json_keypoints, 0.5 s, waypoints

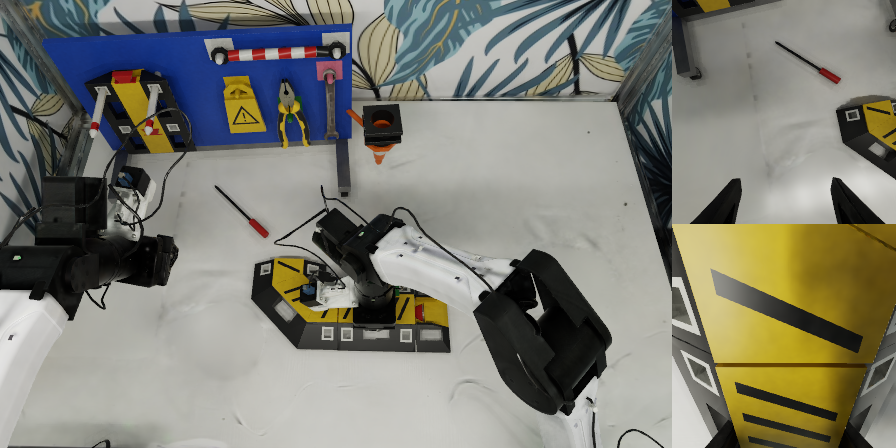R 278 -46 18, -1 -5 -100, 100 -2 -1, 54. L 312 284 188, 52 -10 -85, -19 -98 0, 63. Camera -10 -2 861, 48 2 -88, 1 -100 -2
{"right": {"points": [279.3, -40.0, 137.6, 241.2, -45.7, 18.1, 315.1, -47.2, 17.5]}, "left": {"points": [250.5, 295.7, 290.4, 304.5, 243.0, 188.3, 320.2, 324.5, 188.3]}}

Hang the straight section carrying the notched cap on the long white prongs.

{"right": {"points": [278.0, -45.1, 137.4, 235.0, -52.1, 18.0, 318.6, -53.4, 17.2]}, "left": {"points": [250.3, 295.7, 290.3, 304.2, 242.4, 188.2, 320.1, 325.0, 188.2]}}
